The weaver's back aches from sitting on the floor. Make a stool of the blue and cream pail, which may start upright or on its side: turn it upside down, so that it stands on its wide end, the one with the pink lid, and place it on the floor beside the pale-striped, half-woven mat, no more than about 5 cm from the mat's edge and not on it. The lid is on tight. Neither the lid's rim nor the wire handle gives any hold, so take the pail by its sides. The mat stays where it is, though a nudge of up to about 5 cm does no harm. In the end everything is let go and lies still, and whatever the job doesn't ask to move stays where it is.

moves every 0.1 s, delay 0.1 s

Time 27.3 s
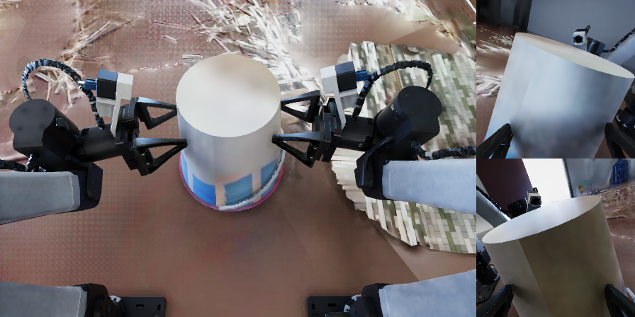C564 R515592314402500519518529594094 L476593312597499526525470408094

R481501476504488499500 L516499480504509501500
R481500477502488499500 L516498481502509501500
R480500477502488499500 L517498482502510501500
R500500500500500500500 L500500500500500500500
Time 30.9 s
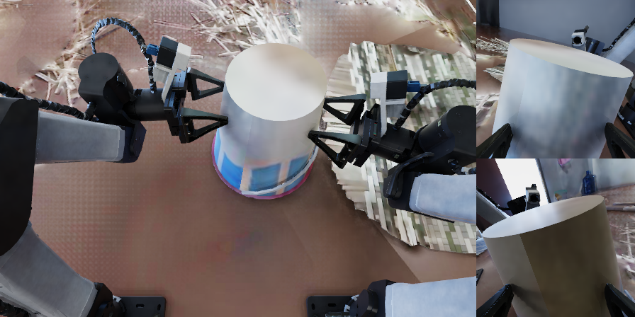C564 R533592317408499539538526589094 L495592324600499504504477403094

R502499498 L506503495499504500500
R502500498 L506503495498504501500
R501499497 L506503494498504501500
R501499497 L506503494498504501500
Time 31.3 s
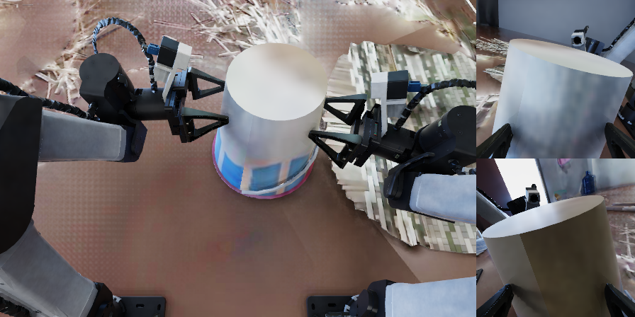C564 R533592317408499540538526589094 L495592324600498503503477403094

R501499497 L505503494498503500500
R501500497 L505503494498503500500
R501500497 L505503494498503500500
R501500498 L505503494498503501500
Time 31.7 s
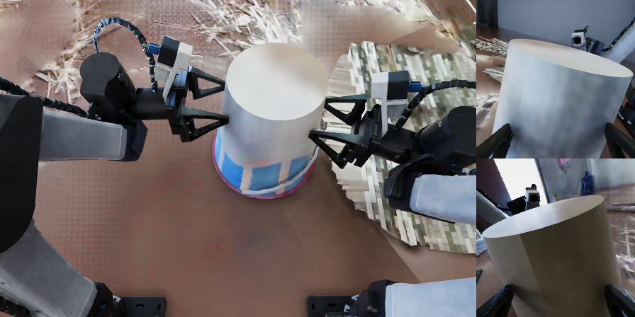C564 R533592317408499540539526589094 L496592324600498503503477403094

R501500499 L505503494498503501500
L505503494498503501500
L504503494498502501500
L504503494498502501500
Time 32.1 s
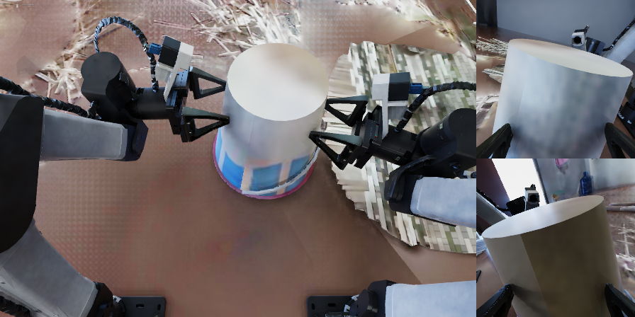C564 R533592316409499541540526588094 L496592324600499503502477403094

L504503494497502500500
L503503494497502500500
L504503494498502500500
L503503494
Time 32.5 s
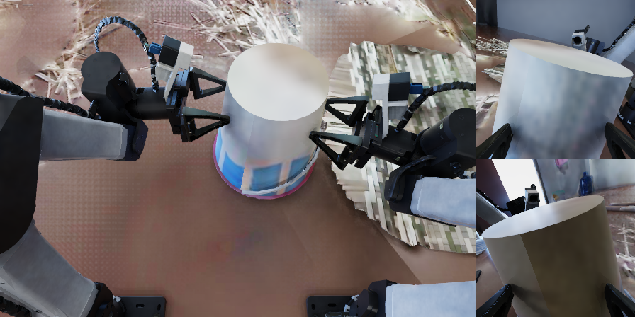C564 R533592316409499541540526588094 L496592324600499503502477403094

L503503494
R511498496500504500500 L489501498498498500500
R522497492500509500500 L475499502499493500500
R521496491500508500500 L473499503499493501500
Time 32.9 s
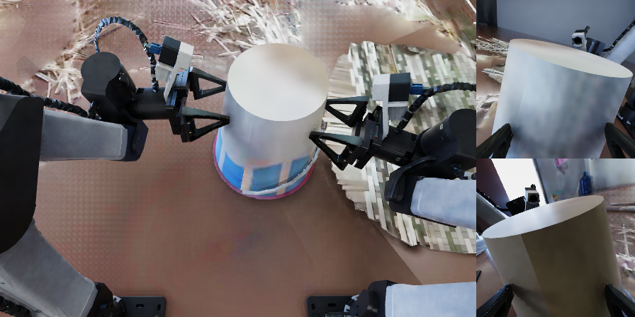C564 R534592316410499543541526587094 L496592324600498503502477403094

R529483494500511499500 L463485506498489501500
R533471495499513500500 L457467512500485500500
R535456495499514500500 L457452513501484500500
R531450498498513501500 L461447512499485500500
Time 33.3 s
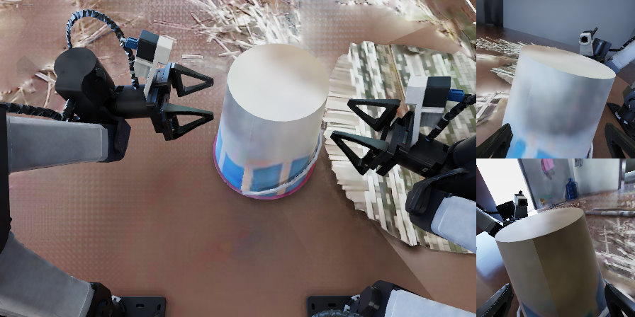C564 R543585313416499555553523582094 L487586324600499508508477403094

R519466502496507502500 L473463511497488500500
R512486503494504503500 L482480510496491499500
R507502504493501504500 L487498510495493499500
R506503504495501503500 L488503511495493499500
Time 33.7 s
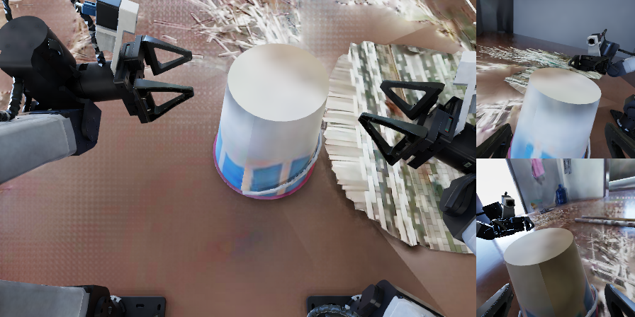C564 R548574312421499561559522577094 L482574324599499514513479403094

R506500504 L488503511496493499500
R506499503 L488503510497493500500
R505498503 L490503509497494500500
R502497502 L493502507498495500500
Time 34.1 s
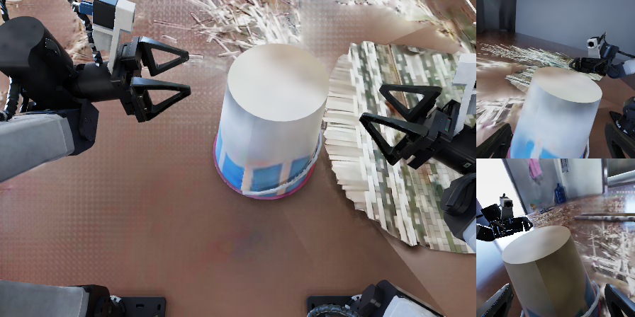C564 R549576312421500562560526576094 L480575325599499516515476404094

R501497501 L497499505501497500500
L498498503502498500500
L499497501
L499498501
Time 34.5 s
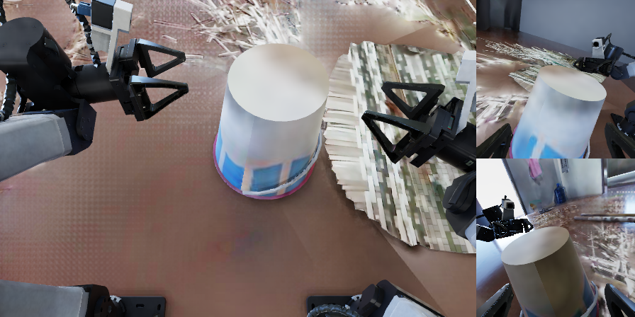C564 R549575313421500562559526576094 L479576326598499519518473405094

L500498500
L500498500
L500498500
hold
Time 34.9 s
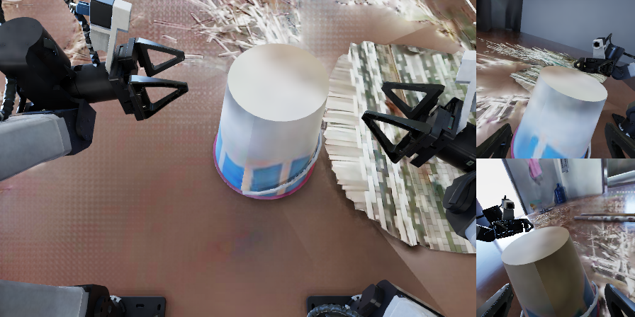C564 R550575313421500562559526576094 L479575327598499519519474405094

hold
hold
hold
hold
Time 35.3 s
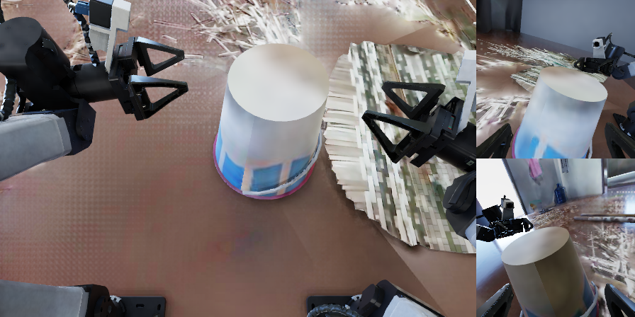C564 R550575313421500562559526576094 L479575327598499519519475405094

hold
hold
hold
hold
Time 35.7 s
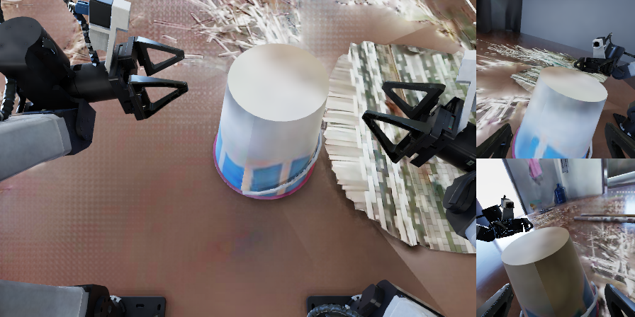C564 R550575313421500562559525576094 L479575327598499519519476405094

hold
hold
hold
hold
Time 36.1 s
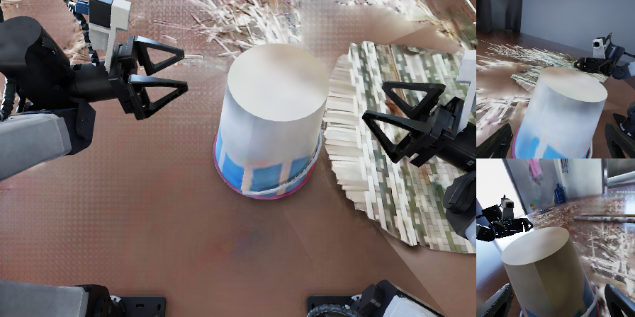C564 R550575313421500562559525576094 L479575327598499519519476405094

hold
hold
hold
hold
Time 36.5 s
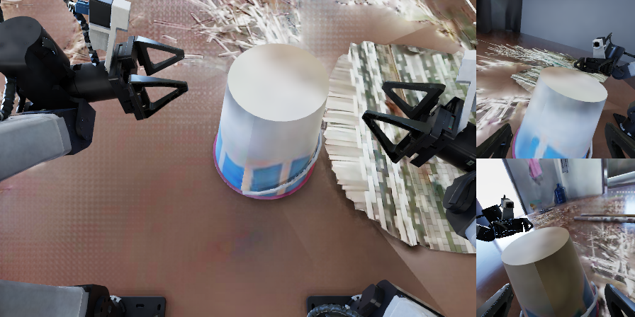C564 R550575313421500562559525576094 L479575327598499519519476405094

done
